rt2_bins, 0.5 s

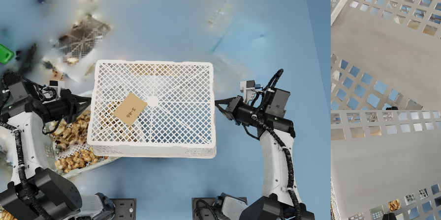R 348 -186 393, 55 68 -49, -15 -50 -85, 0. L 359 256 395, 52 -65 -55, 38 -39 84, 0. Camera 67 4 1059, 36 -1 -93, -1 -100 1

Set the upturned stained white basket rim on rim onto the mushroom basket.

0 141 176 125 133 127 152 255 120 175 124 129 127 152 255
